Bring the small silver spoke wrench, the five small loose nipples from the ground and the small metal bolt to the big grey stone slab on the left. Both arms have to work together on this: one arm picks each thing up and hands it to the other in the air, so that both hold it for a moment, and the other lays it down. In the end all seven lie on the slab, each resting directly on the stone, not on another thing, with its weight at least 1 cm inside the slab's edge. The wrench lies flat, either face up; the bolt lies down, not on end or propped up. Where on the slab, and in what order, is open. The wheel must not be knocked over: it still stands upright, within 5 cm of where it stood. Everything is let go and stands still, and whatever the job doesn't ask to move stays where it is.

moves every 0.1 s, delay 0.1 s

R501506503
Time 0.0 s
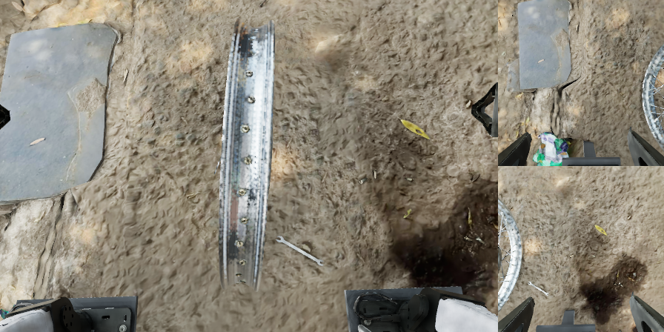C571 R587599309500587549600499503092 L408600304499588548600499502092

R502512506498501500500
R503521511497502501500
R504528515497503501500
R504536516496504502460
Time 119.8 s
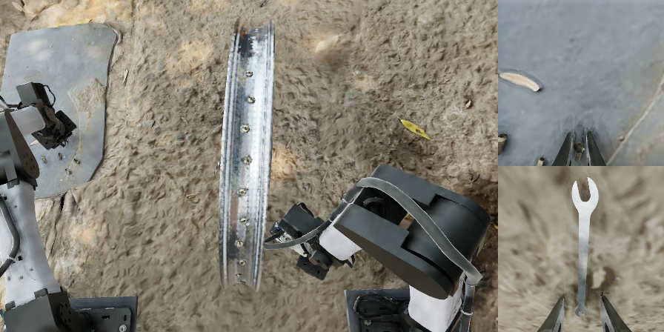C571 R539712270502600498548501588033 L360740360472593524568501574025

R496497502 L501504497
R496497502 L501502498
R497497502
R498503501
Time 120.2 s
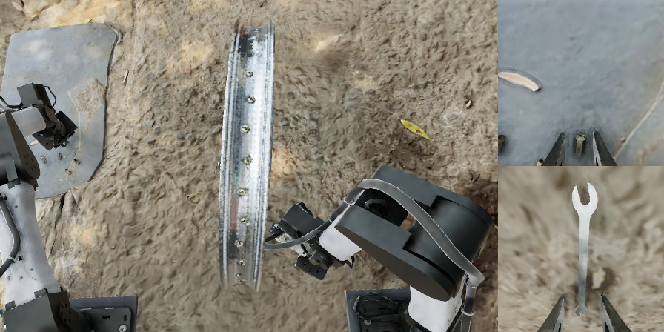C571 R538712270501600498548501588033 L360741359473593524568501574025

R499510501
R501511499 L500496500
R504511497 L500492501
R503508497 L499484504
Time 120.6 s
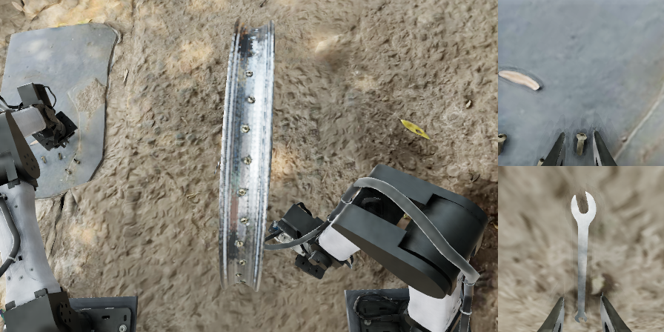C571 R538713270500600499548501588033 L360741359473594523568502574025

R502507498 L497476507
R502506498499500499466 L498465509502501500500
R502506498499500499466 L497453513504501500500
R502505499499500499489 L503441511504503497500
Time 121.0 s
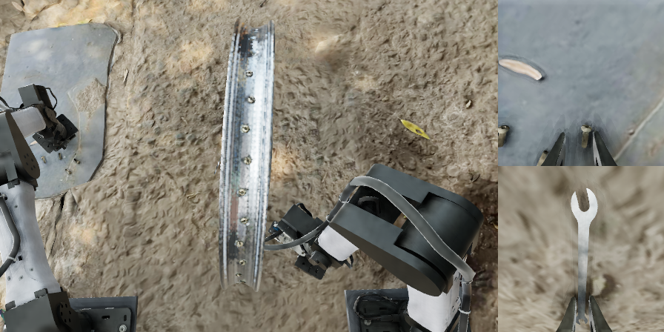C571 R538714270500600499548501588007 L361740356475595518568504574025

R502505498499500499494 L509433510504505495500
R502505498499500499494 L513436507504506493500
R502498499498500500494 L519441503505507491500
R502491500498501500494 L525446498504508489500
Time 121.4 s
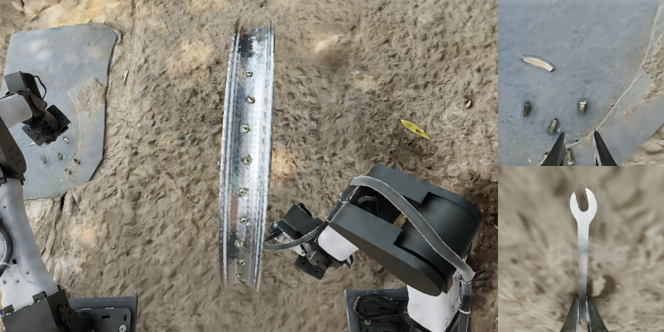C571 R538714270500600499548501588007 L364725356480596519569500572025

R500484501 L529448494503509488500
R497485504 L522457500504508491500
R496469506498505507494 L528450498506509489500
R499454505495509510494 L537442491506511486500
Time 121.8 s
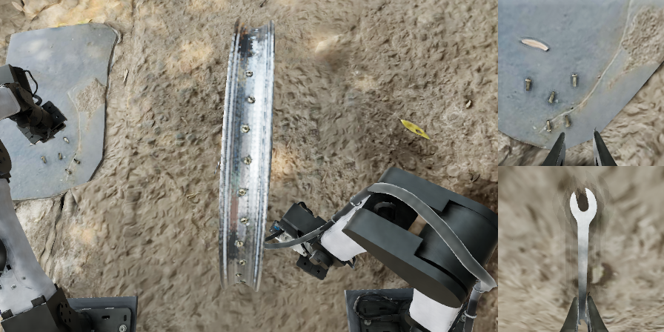C571 R539708269502600496549502587007 L370716352491598519572493569025

R498439506495514517494 L545432486506512483500
R497436504495515521494 L546426489509512483500
R500439497494515522494 L548426489511511483500
R500443493494515523494 L551429486511511483500
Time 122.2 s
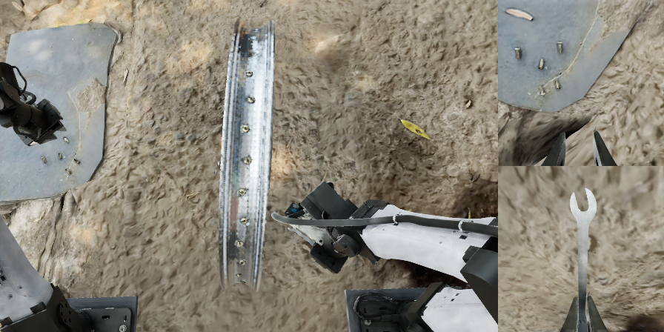C571 R542685271483598494564516575007 L383696343510597521575479563025

R498446490495514525494 L553432483511512483500
R496447488496513526494 L553432482511511483500
R492447486498512526494 L552432480512511483500
R490445485500511527494 L552432479513510484500
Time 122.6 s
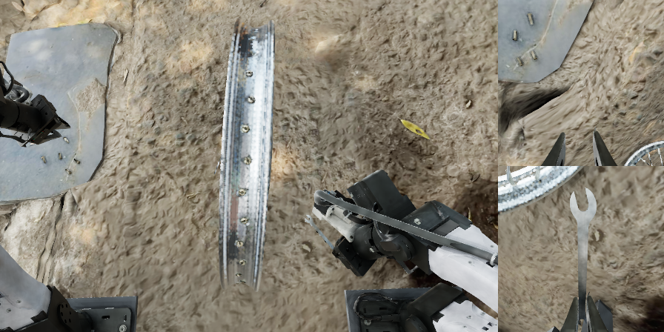C571 R544668266461592496570532564007 L396678336526593526574463556025

R484440487503510528494 L553433477513510484500
R479434490505508529494 L553434476513510484500
R472426494507505529494 L553435475514510483500
R468421495507502528494 L553437473514510483500
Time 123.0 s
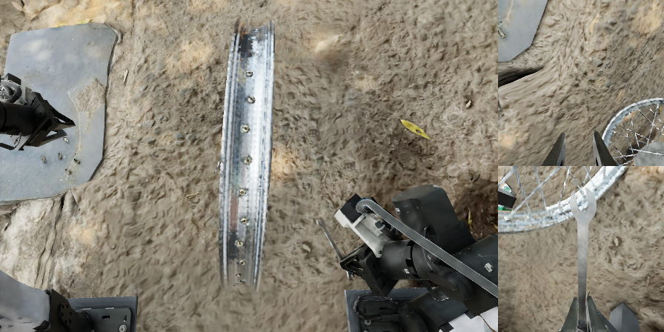C571 R540652263442581507567543561007 L408662330538587532572450549025

R465421493505499526494 L553437471515510483500
R464422489503496525494 L553437471515510483500
R462423490501495524494 L552437470516510483500
R462424490499495524494 L552438469516510483500
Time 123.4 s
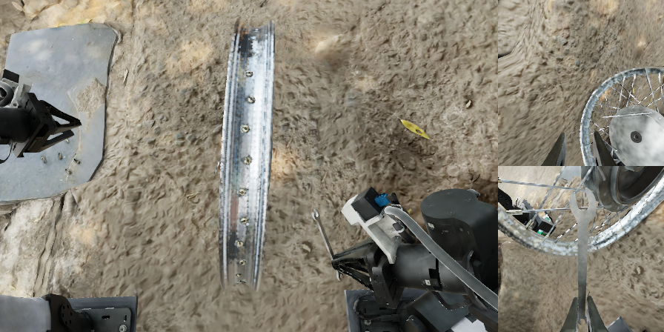C571 R530630261424564511553552568007 L421644322552576539568436536025

R461426489496495523494 L551438467515510482500
R461430489493494522494 L550438467514510481500
R459432489489494521494 L548437467514511481500
R459433489487493520494 L547437466513511481500
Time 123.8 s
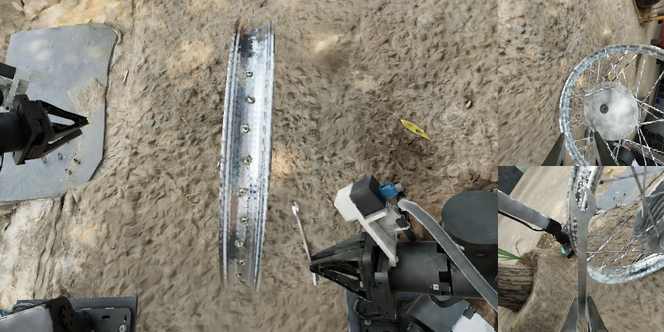C571 R516608259410542505533562571007 L433626313564562545560423521025

R459435489485493520494 L546436466513512482500
R460437490483493520494 L544433466513512482500
R462442494481492519494 L542430465513513483500
R464447498479491518494 L540426464514513483500
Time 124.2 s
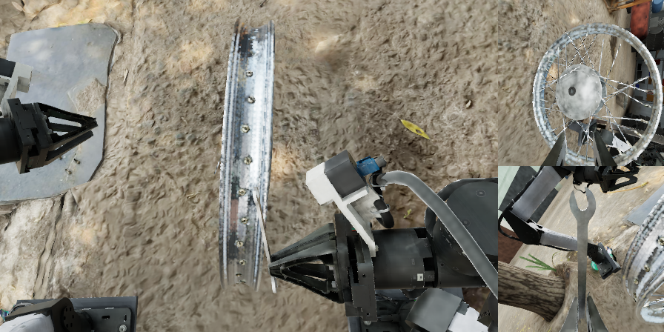C571 R500587258402517493509577563007 L446606304577546544549413505025

R471458502480491515494 L536433465513513485500
R478468503481491511494 L532442466511512487500
R482472505483491510494 L529449468509512488500
R490476503488493507494 L521461475507509491500
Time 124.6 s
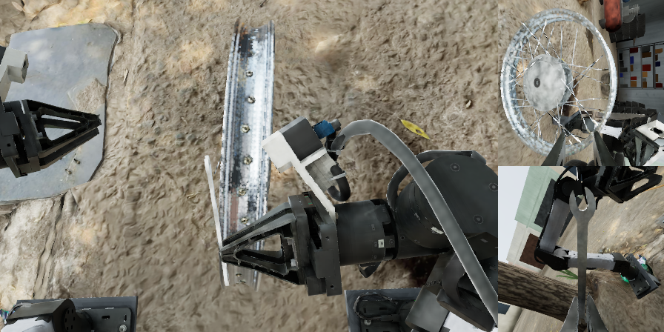C571 R491580260401503485495586550007 L454593298584535540541409494025

R492481507489493506494 L521461474507510492500
R492481515490494507494 L523460472508511492500
R490483521490493508494 L526455467510512491500
R493489515491494504494 L520463471508509493500
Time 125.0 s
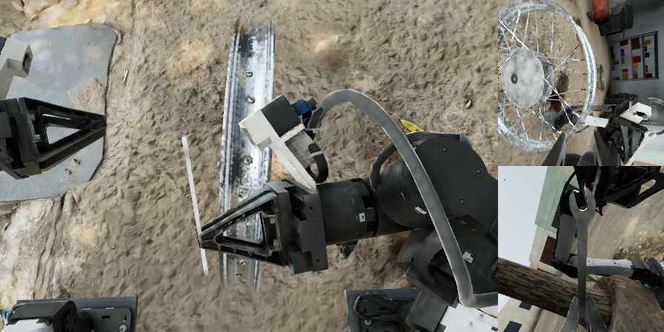C571 R487576265402492480484591539007 L461582292589528535535408484025

R495494514492494502494 L521467472506508493500
R496493514494495502494 L521472476505508494500
R495494517495496502494 L520475477503507494500
R495495516495496502494 L516478479502505495500
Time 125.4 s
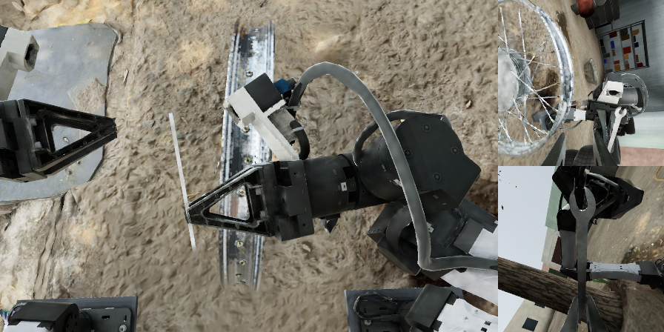C571 R484576269403489477482593532007 L467576288593522530529407478025

R497491514497497503494 L513480481503504496500
R499490510498497502494 L509483483503503497500
R497490507 L509485486503503497500
R496487506 L509486488504502497500
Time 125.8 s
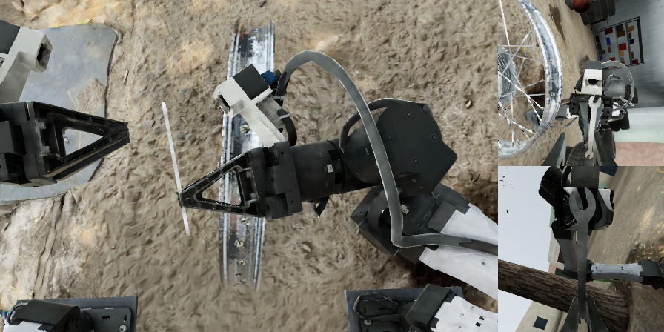C571 R483577272404488475481595526007 L471573286594520528527406478025

R494486505503499503494 L509487488504502497500
R493486504503499503494 L508489488503502497500
R493487504502500503494 L508491488503502497500
R494487504503500503494 L507494489502501497500
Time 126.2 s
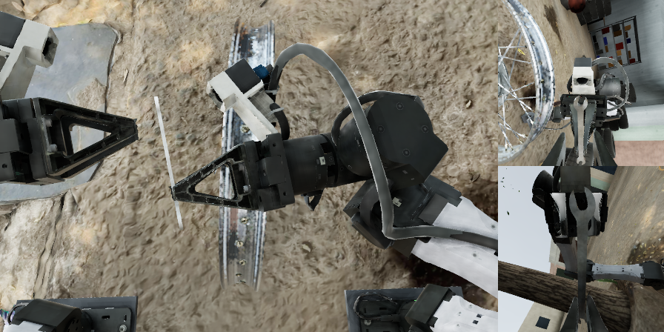C571 R481577273404488475481595525007 L474570286594517528524406475025

R496487503503500503494 L504497489
R497487502503500503494 L502500490
R498488502503500503494 L501501491
R498488502503500503494 L501501491
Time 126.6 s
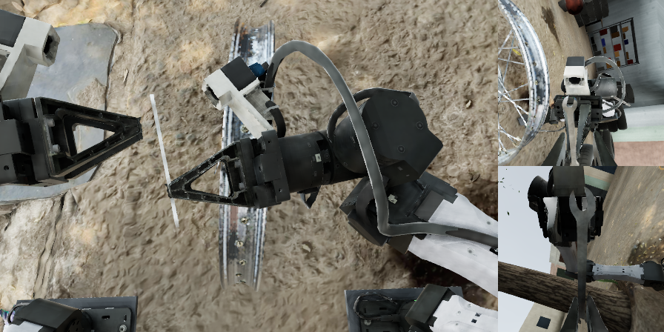C571 R481577274404488475481595525007 L474569286594517529524406476025

R498488502503500503494 L501501491502503499500
R498488502503500503494 L501501490502503499500
R499490501503500502494 L501499491502503499500
R499495500 L501499493
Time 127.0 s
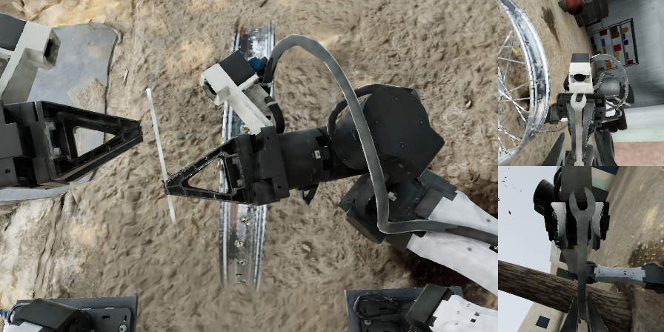C571 R480574274404486475479594527007 L474570284595516529523406475025

L501499496
L501501498
hold
hold
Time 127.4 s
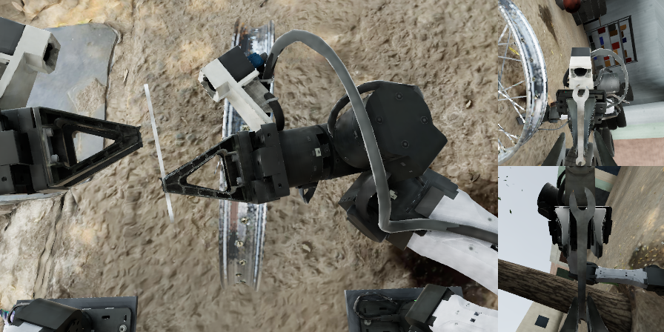C571 R480574274404486475479594527007 L475570283595515527522406475025

hold
hold
hold
L503500501
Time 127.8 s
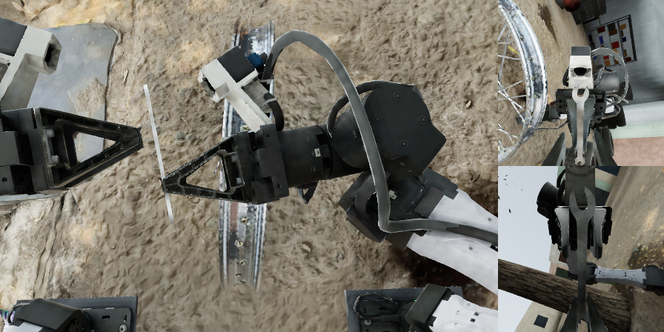C571 R480574274404486475479594528007 L475570283595515527522406474025

L506500502
L507501503
L507503506498497501500
L507504509497496501500
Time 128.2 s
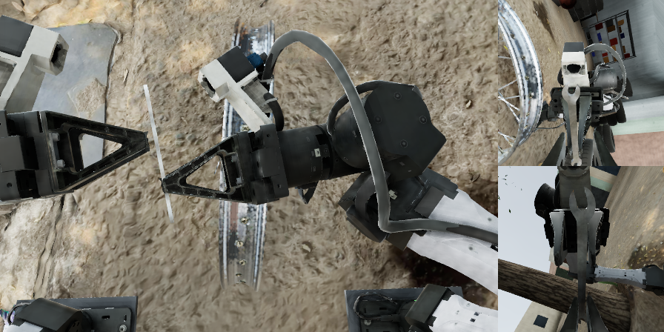C571 R480574274404486475479594528007 L477569282596514524521407471025

L505504509497496501500
L502504509497496501500
L500503508497496501500
L499503507498496501500
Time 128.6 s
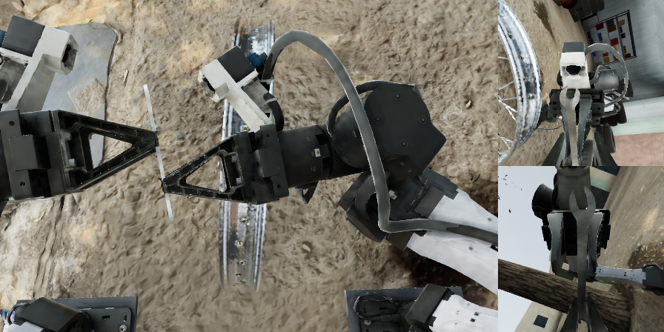C571 R480574274404486475479594528007 L478569282596515525522407472025

L499502507498497501500
L499502506498497500500
L500502505498498500500
L499501503
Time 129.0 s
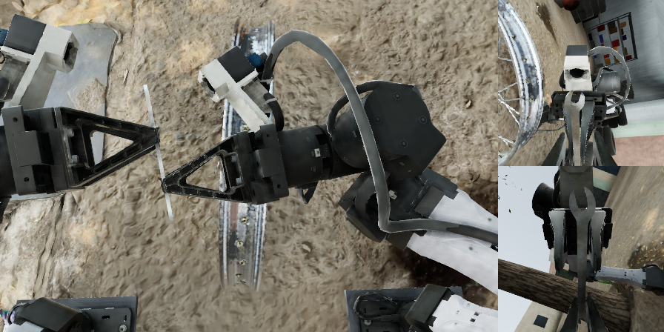C571 R480574274404486475479594528007 L478570284595515526522406474025

L499500502
hold
hold
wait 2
L500500500500500500475
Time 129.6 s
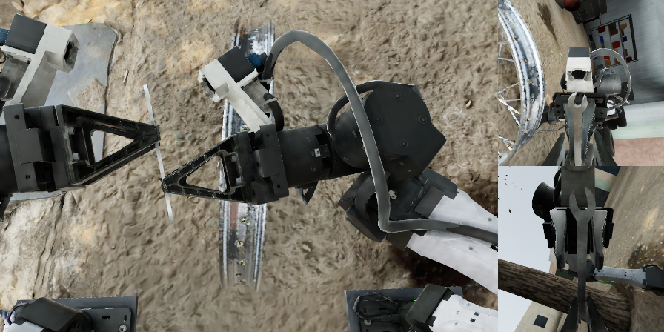C571 R480574274404486475479594528007 L478570284595516527523406474025

L500500500500500500475
L500499500500500500493
L500499499500500500494
L500499499500500500494
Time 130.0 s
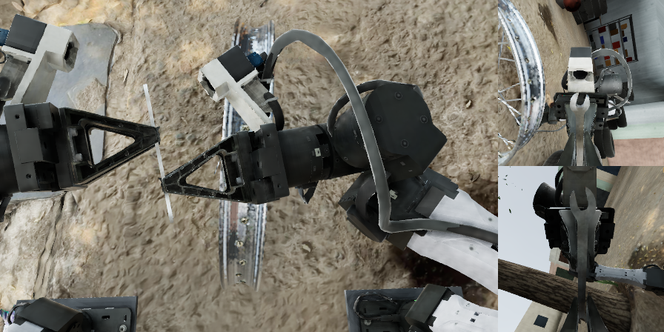C571 R480573274404486475479594528008 L478570284595516527523406474007

L500499499500500500494
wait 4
R500501500500500500517
R500501500500500500517
R500501500500500500513
hold
hold
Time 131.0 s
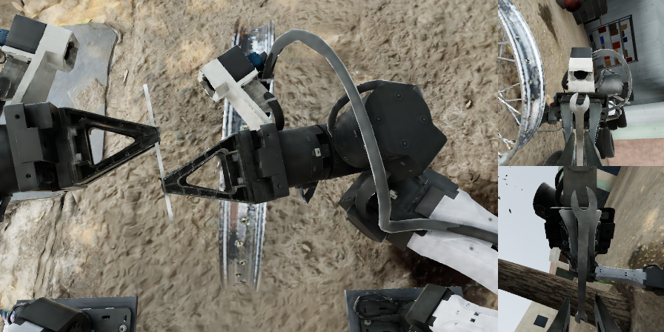C571 R480573274404486475479594528022 L478570284595516527523406475007

hold
R506502502 L494500500
R512503504498500499500 L488502500500499501494
R523508506495502496500 L480509502499499503494
R533512508491504493500 L475513502500499503494
R540516507487506490500 L474516504502499503494
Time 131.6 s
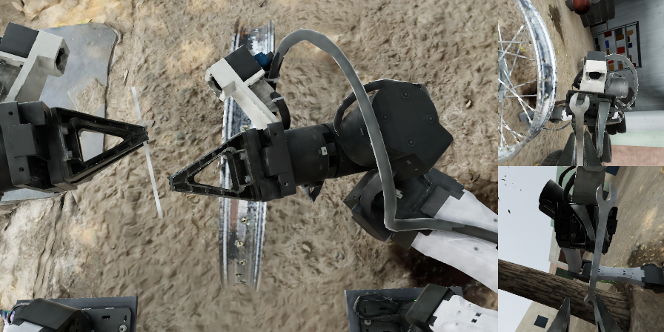C571 R486576276403489478484596524022 L471575287592522532528405485007

R541519506485508489500 L475520504501499503494
R539524505483509488500 L477526505500499503494
R537526505483510487500 L478531508498498503494
R535528505483511488500 L479536510496497503494
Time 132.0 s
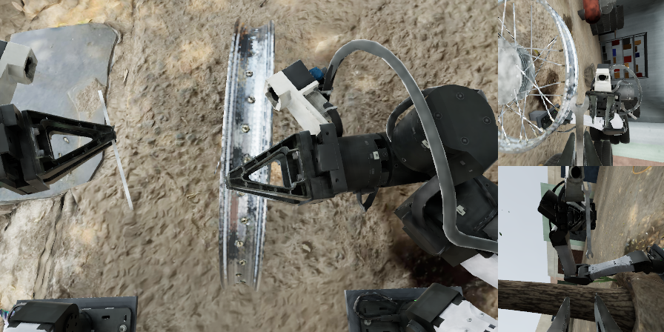C571 R499583277401502490501600506022 L461583290588528538533406493007

R534529504484512489500 L479537512495497502494
R532531504485513489500 L478537511495497502494
R531532506486514489500 L478537511494496502494
R531533507487515489500 L478537510494496502494
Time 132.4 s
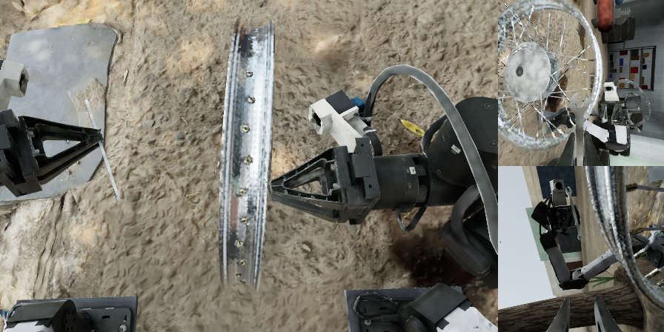C571 R509592277401515500515598485022 L453594294584535542536407505007

R531534508488516489500 L478537510494496501494
R531535508489516489500 L477538510493496501494
R531535509490517489500 L477538509492496502494
R531536509491517488500 L476538508492496502494
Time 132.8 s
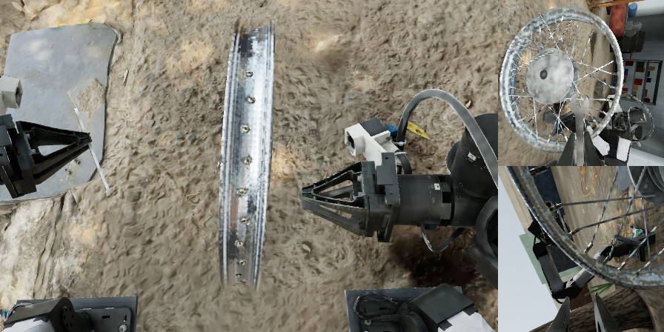C571 R519602277405528513523592468022 L445605298580541545536409519007

R531536508491517488500 L475539508492495503494
R532536508492517488500 L474540509492496503494
R533536507492517488500 L475540508491496503494
R533538507491517488500 L474540508491497503494
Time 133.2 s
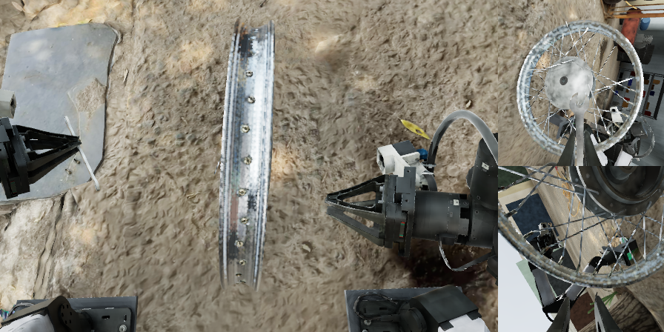C571 R528611278411540523527585455022 L437615301576547546537412530007

R533537506491517487500 L474539507490497503494
R534536505491516487500 L474539507490497503494
R535536504491517487500 L474538507490497504494
R536537503491517487500 L474537507490498504494
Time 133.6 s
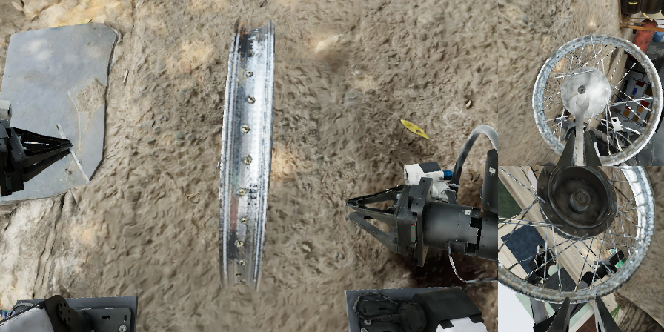C571 R538621279422554532527575440022 L428626304571555543538418543007

R536536501490516487500 L473536507490499504494
R536536500489516486500 L472534508491499504494
R537536499488516486500 L471531510493499505494
R538537498486516486500 L471531510493499505494
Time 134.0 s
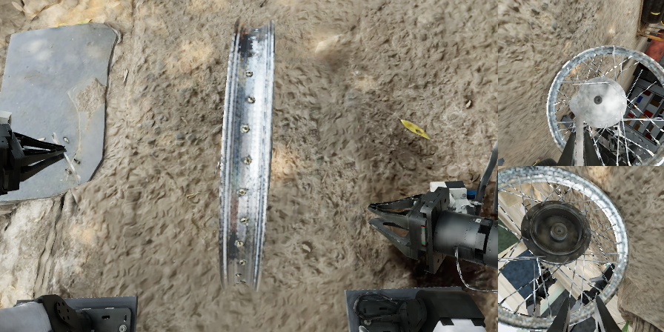C571 R550631278438569538524562426022 L418639307568564536539427556007

R539537497485516486500 L471532510493500505494
R539536495484516486500 L471533510493500506494
R539536492483516487500 L471533510494500506494
R540535490482516487500 L470534510494500506494
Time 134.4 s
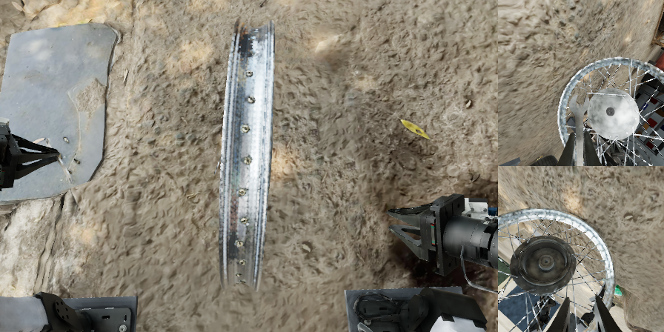C571 R560638278451579536518550415022 L410649309565570531541434563007

R540535489481516487500 L470534510494500506494
R540534487481516487500 L470535509493500506494
R541534485480516488500 L471535509493500506494
R541533484480517488500 L470536508494500506494
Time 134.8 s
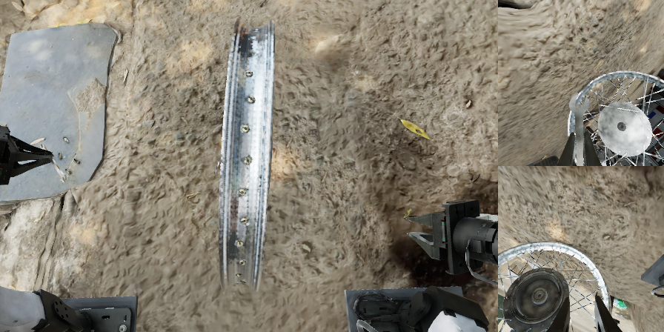C571 R572647276467590529507533406022 L401659312561575525543443570007

R541532483480516488500 L470536508494500506494
R541530483481516487500 L470537507494499507494
R542529482481517487500 L471537508494499507494
R542529480480518487500 L471537507493499506494
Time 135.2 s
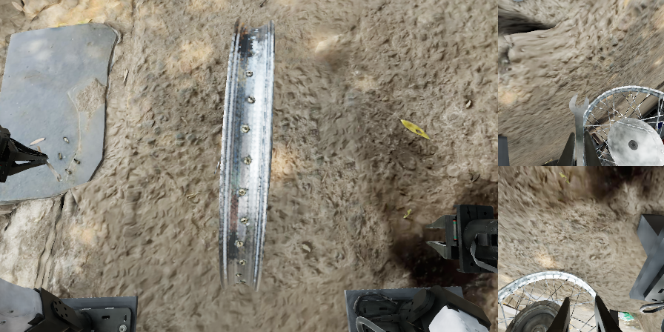C571 R585656274482597515494514401022 L391672315555581519547451574007

R541528478480518487500 L471537506493498506494
R540528477480518487500 L470538506493497507494
R540527475480519487500 L470537506493496507494
R540526474481519486500 L470537507494495507494
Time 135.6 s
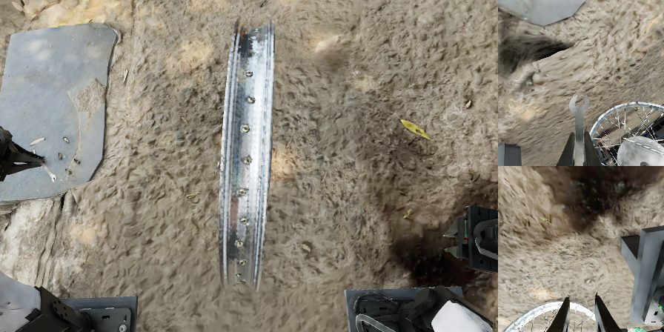C571 R596663271493600502481500402022 L383682318549586515549459577007

R539525472481519486500 L470537506494495507494
R537524470481519486500 L470537505493495507494
R536524468481519486500 L469537505493494507494
R536524466481519485500 L469537506494494507494
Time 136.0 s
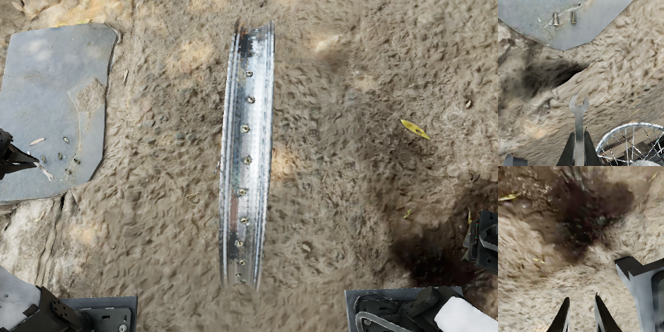C571 R609671266506599486463489408022 L373694321541591512548468581007

R535523465481519484500 L469537506495493508494
R533522463481518484500 L468537506495493508494
R532521462481518483500 L469537505495493508494
R530521460481518482500 L469537505495492508494
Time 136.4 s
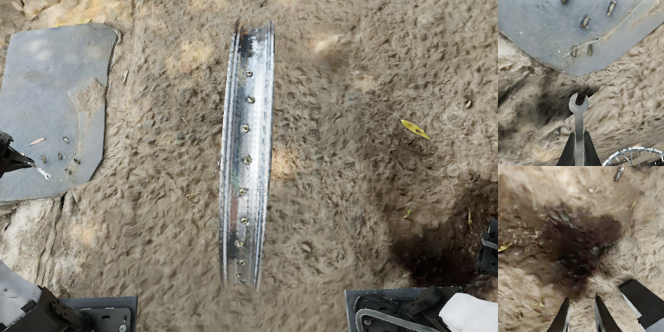C571 R621679260518594471447484417022 L363704325532594511546475585007

R528520459481518482500 L469538504495492508494
R526520456481518482500 L468538505496491509494
R525519455481518482500 L468538505497491509494
R521519453482517482500 L469538503497490509494
